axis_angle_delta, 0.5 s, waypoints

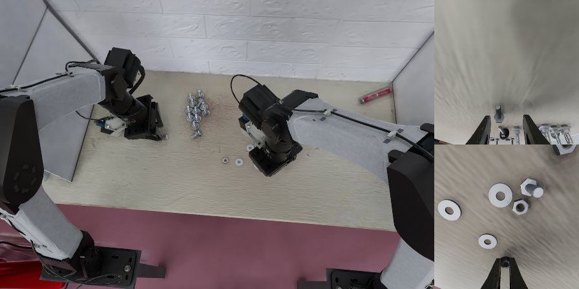R 258 -78 20, 0 1 -100, 66 -75 -1, 11. L 329 210 22, 5 -35 -94, 99 13 0, 38. Camera -4 1 703, 41 7 -91, 9 -100 -4

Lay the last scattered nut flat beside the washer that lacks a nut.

right position: 0.0 -0.4 -0.5; rotation: -0.82 0.11 -0.56 0.9; gripper: 0.6
left position: -0.8 0.0 -0.7; rotation: -0.15 0.81 -0.57 1.7; gripper: 3.7
